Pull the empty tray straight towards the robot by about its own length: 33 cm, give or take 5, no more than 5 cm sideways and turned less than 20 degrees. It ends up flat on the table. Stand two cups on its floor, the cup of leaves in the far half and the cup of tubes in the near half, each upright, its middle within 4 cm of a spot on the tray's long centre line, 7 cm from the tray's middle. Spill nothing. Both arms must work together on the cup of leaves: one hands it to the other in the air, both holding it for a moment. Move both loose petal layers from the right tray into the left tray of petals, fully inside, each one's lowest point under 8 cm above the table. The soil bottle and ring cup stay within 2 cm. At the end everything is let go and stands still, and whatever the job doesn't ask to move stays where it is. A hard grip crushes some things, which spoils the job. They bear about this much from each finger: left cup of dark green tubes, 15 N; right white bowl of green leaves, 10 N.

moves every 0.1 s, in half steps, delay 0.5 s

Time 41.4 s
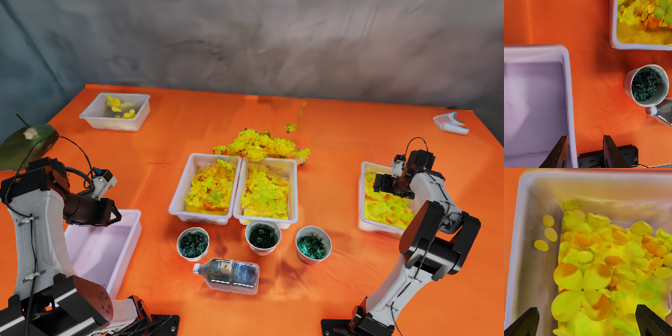C549 R635680380515586548596498474087 L405651332520593532598483488033

hold
R500516504
R500532508500504498500
R500546508
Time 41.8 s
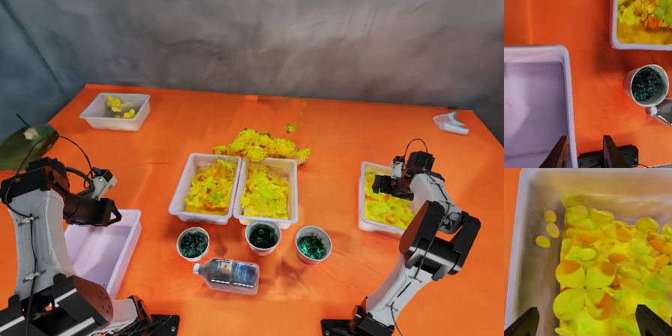C549 R634681380514586548597499474087 L405651332520593532598483488033

R498550506496506502500
R498546506496506502500
R498536504496506500500
R498528504496506500500
R498526504496506500500
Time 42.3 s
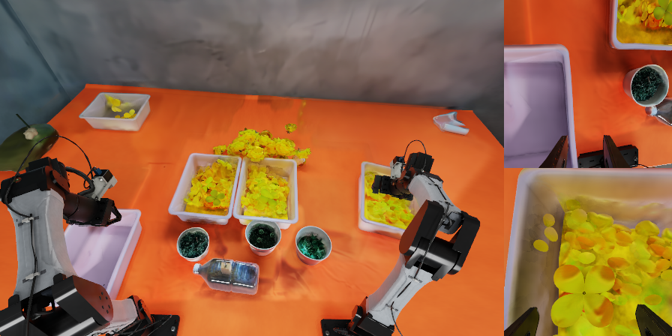C549 R635682381515585550597499474087 L405651332520593532598483488033

R498526504498506500500
R496526504496506500500
R496526504496506500500
R496520504
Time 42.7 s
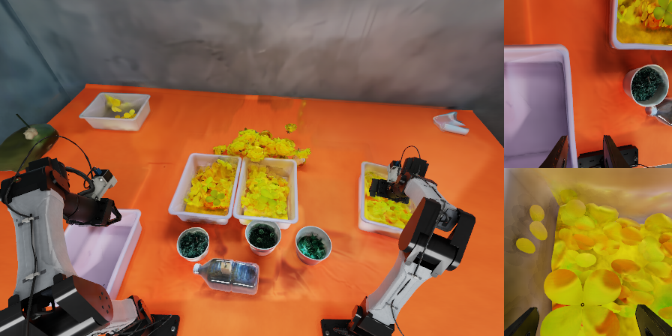C549 R636689382514586550596499473087 L405651332520593532598483488033

R494514502
R494510502
R494508502
R494508502
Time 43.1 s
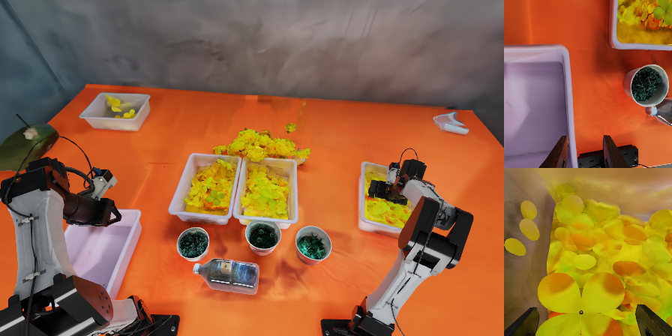C549 R636691383515586550596500472087 L405651332520593532598483488033

R494508502
R494508504
R494506502
R496502502
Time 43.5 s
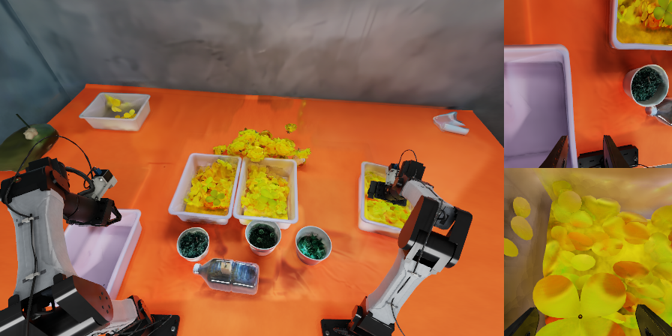C549 R636693383515586549596500471087 L405651332520593532598483488033

hold
hold
hold
R500498500500498500495
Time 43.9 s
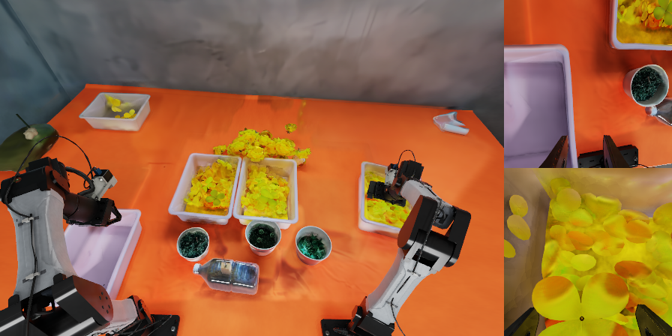C549 R636694383516586548595499470087 L405651332520593532598483488033

R500498500500498500495
R500498502500498500492
R500498502500498500492
R500498502500498500492
R500498502500500500492
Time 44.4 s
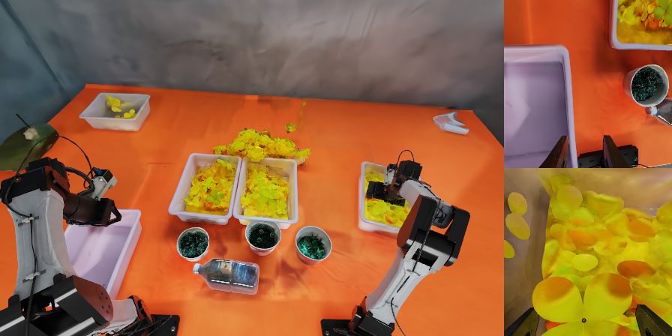C549 R635694383516586548595499470087 L405651332520593532598483488033

R500498502500500500492
R502498500500500498492
R500498502500500498492
R500498502500500500495
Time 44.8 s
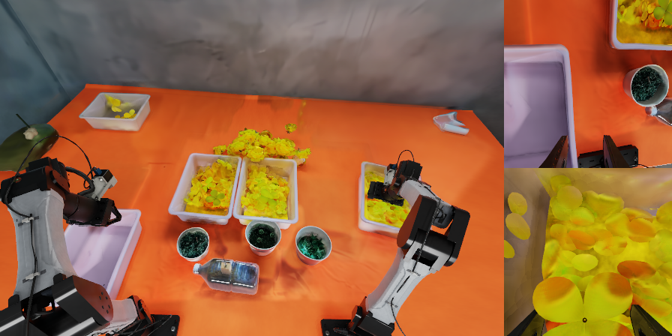C549 R635694383516586548595499470076 L405651332520593532598483488033

R500498502500500500495
R500476502500500500506
R500454502
R502418502
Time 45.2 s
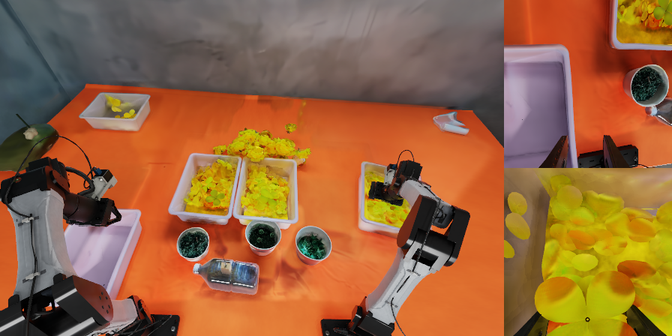C549 R635694383516586548595499470070 L405651332520593532598483488033

R504386506508500496500
R506376508512500493500
R506372510516500491500
R504396508516500491500
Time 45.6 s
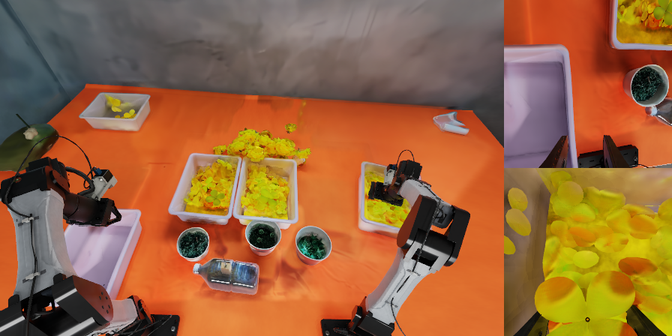C549 R635694382515588546595500470070 L405651332520593532598483488033

R504420508516500491500
R504442504512500493500
R502450502512500493500
R502448504512500493500
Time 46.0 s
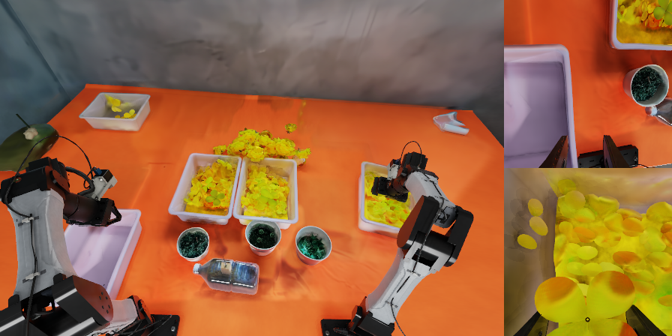C549 R634685381513590542595500470070 L405651332520593532598483488033

R502448504512500493500
R502454504510500496500
R502466504508500496500
R502484502
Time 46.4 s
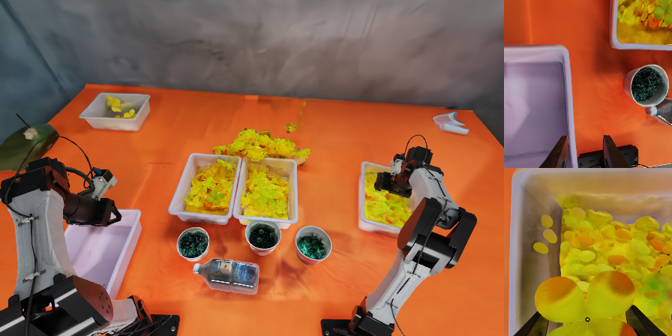C549 R635680382514589544595500470070 L405651332520593532598483488033

hold
R500504500
R502504500
R502504500
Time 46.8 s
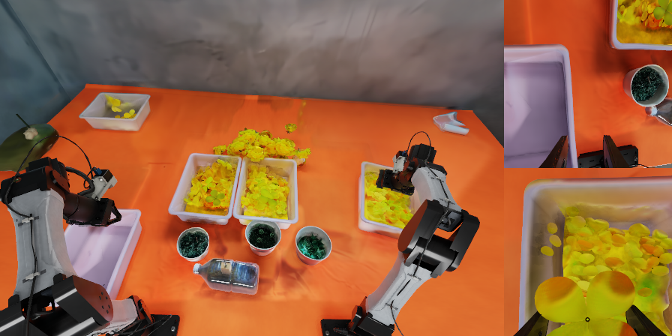C549 R635675382516587547595499470070 L405651332520593532598483488033

R502504500
R500504500
R500504500
R500504500
R500504500
R500504500
R500504500
R500504500
R500504500
R500504500
R500504500
R500504498
R476504501500496500500
R450502502502494502500
R422504500502490502500
R408500496504490504500
R410492496506492504500
R412492494506496504500
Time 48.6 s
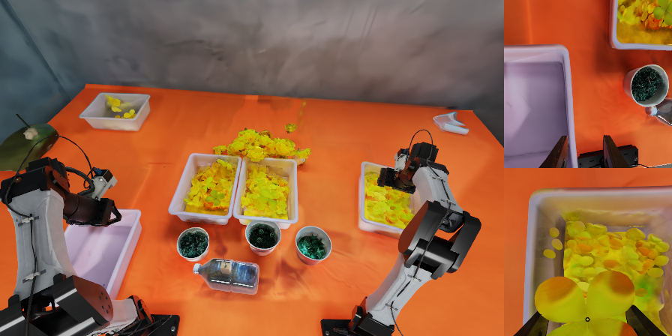C549 R635673382516586549595499470070 L405651332520593532598483488033

R414498492504496504500
R414502492504498504500
R416504492504498504500
R417504490502498504500
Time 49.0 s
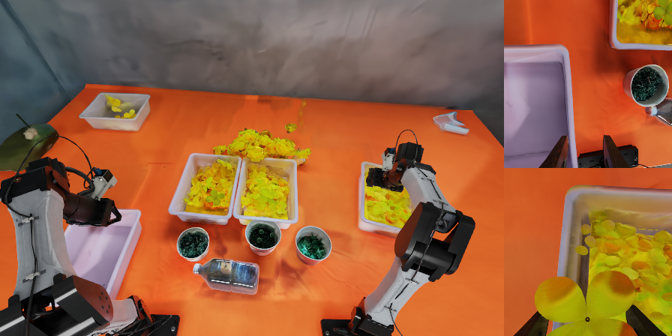C549 R623674384513585552597499478070 L405651332520593532598483488033

R417504490502498504500
R420502492504498504500
R418504492504500504500
R420504492502500504500
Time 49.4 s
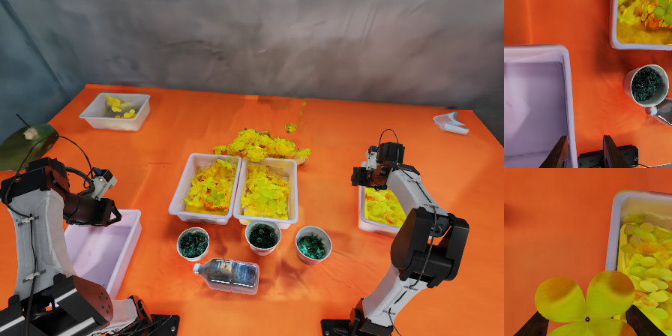C549 R608672386510582556599499484070 L405651332520593532598483488033

R420506492502500504500
R422506492502500504500
R423506490502498504500
R424506492504498504500
